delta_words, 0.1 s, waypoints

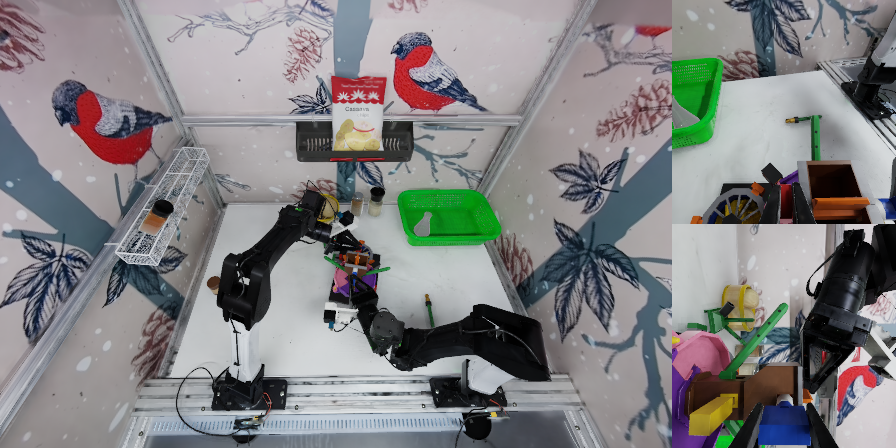R 55 704 378, -34 0 94, 0 -100 0, 29. L 68 670 481, 92 34 -18, -20 1 -98, 7. Camera 901, 0 76 65, 100 -1 0

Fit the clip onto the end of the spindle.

R down 1 tipaway 0 close 29 L down 6 away 1 cw 1 tipleft 2 close 7
